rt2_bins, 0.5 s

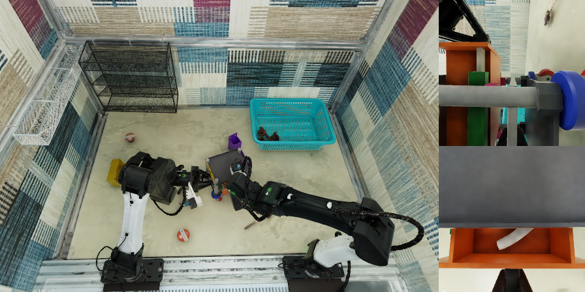R 228 -59 124, 54 18 -82, 34 -94 1, 11. L 302 29 78, -6 -100 0, -1 0 -100, 6. Camera -168 33 982, 57 -3 -82, -2 -100 1

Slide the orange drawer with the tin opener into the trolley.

0 137 132 128 128 129 130 255 127 128 128 128 128 125 255
